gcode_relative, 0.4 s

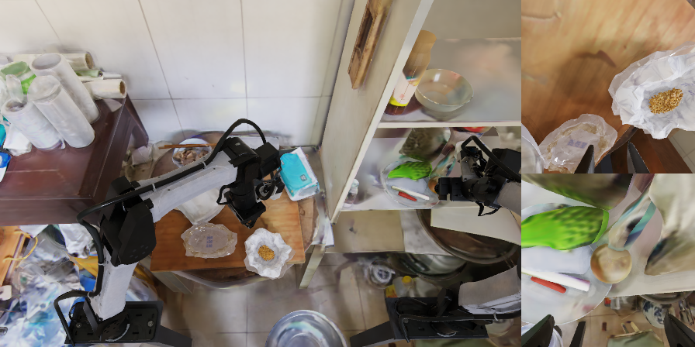R 342 -533 70, 54 -12 -83, -7 -99 10, 92. L 234 73 104, -17 -5 -98, -81 -56 17, 26. Camera -103 29 842, 55 1 -84, -1 -100 -2

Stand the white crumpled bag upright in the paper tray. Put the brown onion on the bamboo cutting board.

T1 G91 G1 X4.6 Y-1.5 Z-4.5 A-0.6 B-0.1 C0.1 S91.8
T2 G91 G1 X-8.9 Y-5.1 Z0.1 A-0.4 B0.5 C0.8 S26.6
